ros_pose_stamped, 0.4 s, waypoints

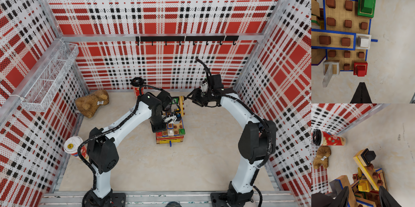R 487 -149 206, 50 52 -70, -11 -76 -64, 46. L 302 33 187, 10 -19 -98, -99 -16 -7, 0. Camera -122 57 899, 64 0 -77, -1 -100 -1
right_pose: {position: {x: 0.4869, y: -0.1493, z: 0.2063}, orientation: {x: -0.910, y: 0.139, z: -0.224, w: 0.320}}
right_gripper: {position: 0.0465}
left_pose: {position: {x: 0.3020, y: 0.0325, z: 0.1866}, orientation: {x: 0.754, y: -0.648, z: 0.100, w: 0.043}}
left_gripper: {position: 0.0000}

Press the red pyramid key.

right_pose: {position: {x: 0.5110, y: -0.1315, z: 0.1963}, orientation: {x: -0.898, y: 0.123, z: -0.257, w: 0.335}}
right_gripper: {position: 0.0468}
left_pose: {position: {x: 0.3041, y: 0.0405, z: 0.1666}, orientation: {x: 0.762, y: -0.642, z: 0.081, w: 0.029}}
